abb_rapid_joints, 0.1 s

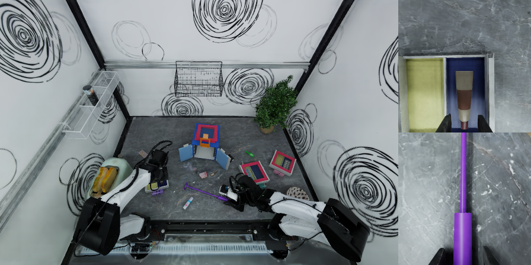R joints 43 66 15 -5 -20 -22, 142 -95 15, 17 60 -78, 95 -31 -4, 37. L joints -18 72 40 -40 -10 -30, 254 262 63, 32 10 -94, 26 -97 -1, 25. Camera -126 52 888, 64 0 -77, 0 -100 1
T_ROB_R: MoveAbsJ [42.9,66.2,15.2,-5.3,-19.5,-22.1], vmax, fine, tool0;
T_ROB_R: g_MoveTo 37.3;
T_ROB_L: MoveAbsJ [-17.8,71.6,39.6,-40.3,-9.9,-29.6], vmax, fine, tool0;
T_ROB_L: g_MoveTo 24.8;

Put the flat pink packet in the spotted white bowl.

T_ROB_R: MoveAbsJ [43.1,65.1,15.5,-6.2,-19.3,-21.5], vmax, fine, tool0;
T_ROB_R: g_MoveTo 37.9;
T_ROB_L: g_MoveTo 24.5;
